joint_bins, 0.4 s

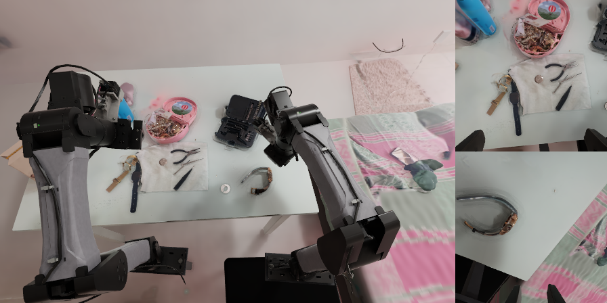R joints 20 91 89 -79 12 -26, 303 -156 193, 20 -14 -97, 68 -69 24, 26. L joints 13 76 100 -84 6 12, 276 279 313, 50 2 -87, 1 -100 -2, 92. Camera -25 -6 827, 46 3 -89, 6 -100 0

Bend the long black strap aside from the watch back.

153 163 137 127 144 106 73 128 128 128 128 128 128 255
